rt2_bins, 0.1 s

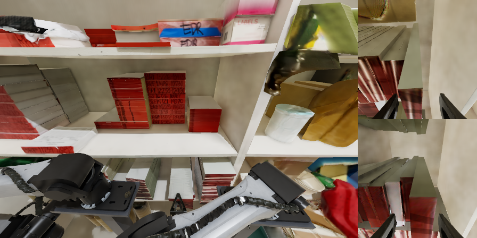R 72 1 229, 100 6 -5, 5 -1 100, 56. L 116 442 289, 100 -8 -1, 0 -3 100, 56. Camera -138 -12 763, 87 4 -49, 5 -100 0

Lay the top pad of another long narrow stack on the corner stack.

0 128 128 128 128 128 128 101 128 128 128 127 129 128 102
